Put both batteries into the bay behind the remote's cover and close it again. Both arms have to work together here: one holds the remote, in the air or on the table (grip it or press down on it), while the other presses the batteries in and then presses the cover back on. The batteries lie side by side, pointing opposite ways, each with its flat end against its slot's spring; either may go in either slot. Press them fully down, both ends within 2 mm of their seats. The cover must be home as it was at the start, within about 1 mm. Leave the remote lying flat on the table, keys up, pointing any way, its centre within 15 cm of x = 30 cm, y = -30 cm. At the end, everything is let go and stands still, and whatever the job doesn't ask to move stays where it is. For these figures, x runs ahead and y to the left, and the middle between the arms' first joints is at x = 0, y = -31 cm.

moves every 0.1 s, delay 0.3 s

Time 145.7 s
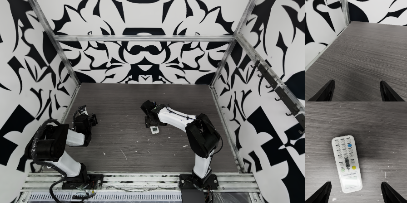C552 R510702366503593537599493509078 L396704380467538586594506534075

R495498504
R498503502
R500503501
R501504500
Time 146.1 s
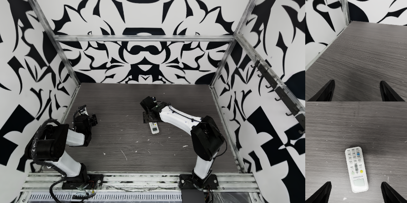C552 R506695369495590544600501509078 L396704380467538586594506534075

R501504500
R501504500
R501504500
R501504500
R501504500
R501504500
R501503500
R501503500
R501502500
hold
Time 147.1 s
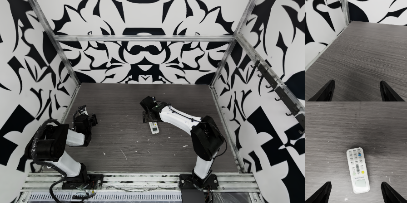C552 R505695369495590544600501509078 L396704380467538586594506534075

hold
hold
hold
hold
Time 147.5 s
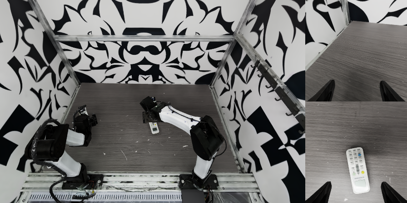C552 R505695369495590544600501509078 L396704380467538586594506534075

hold
hold
hold
hold
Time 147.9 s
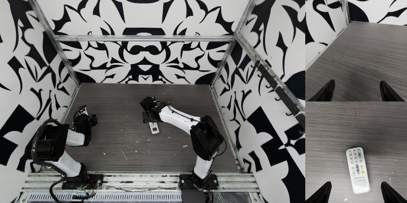C552 R505695369495590544600501509078 L396704380467538586594506534075

hold
hold
hold
hold
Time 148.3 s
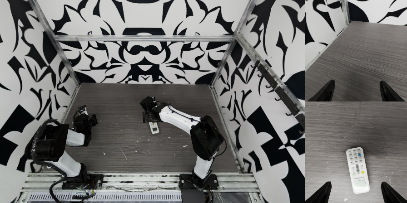C552 R505695369495590544600501509078 L396704380467538586594506534075

done
